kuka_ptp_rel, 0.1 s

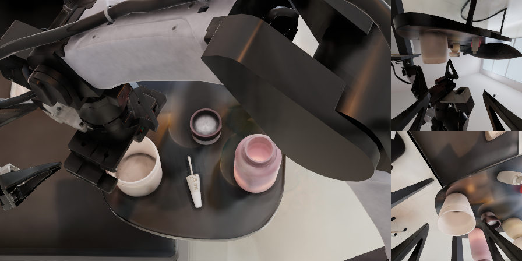R joints 45 122 85 -55 1 1, 276 41 694, -1 -2 -100, 69 -72 0, 92. L joints 14 133 68 -63 78 -53, 324 139 722, 11 -98 -17, 99 12 -2, 92. Camera -5 9 1328, 40 -9 -91, -32 -95 -5

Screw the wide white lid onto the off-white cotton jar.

R: PTP_REL {A1 -0.04, A2 0.44, A3 0.06, A4 0.54, A5 0.00, A6 -0.08}
